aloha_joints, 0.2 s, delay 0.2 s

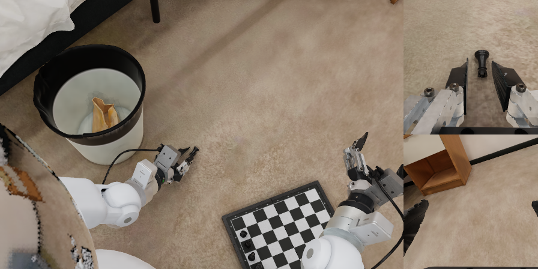R joints -49 75 -2 82 42 3 15, 669 -69 315, 96 23 -16, 16 -92 -37, 101. L joints 63 -59 13 -63 -45 -20 -23, 461 314 16, 86 9 -50, 11 -99 0, 25. Camera 122 -76 1142, 32 32 -89, 71 -70 0
[1.107, -1.033, 0.232, -1.108, -0.790, -0.343, -0.398, 0.25, -0.855, 1.307, -0.027, 1.426, 0.737, 0.046, 0.255, 1.00]

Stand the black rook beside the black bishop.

[1.095, -1.054, 0.238, -1.066, -0.785, -0.365, -0.387, 0.00, -0.855, 1.307, -0.027, 1.426, 0.737, 0.046, 0.255, 1.00]
